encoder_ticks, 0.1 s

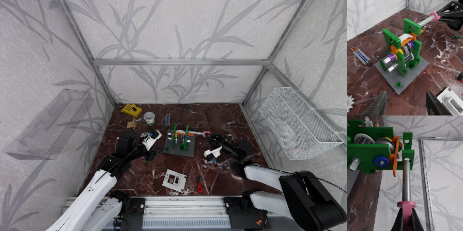R joints 13 76 15 62 -38 -90, 302 -129 198, 64 77 0, -1 0 100, 11. L joints -19 51 38 -22 28 18, 243 131 211, 52 -69 -51, -80 -60 -1, 54. Camera -51 61 800, 64 -1 -77, -1 -100 0
2200,2918,2214,2750,1618,1021,11,1827,2624,2479,1799,2371,2252,54

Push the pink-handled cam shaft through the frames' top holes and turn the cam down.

2216,2925,2220,2753,1632,1022,0,1827,2624,2479,1799,2371,2252,55
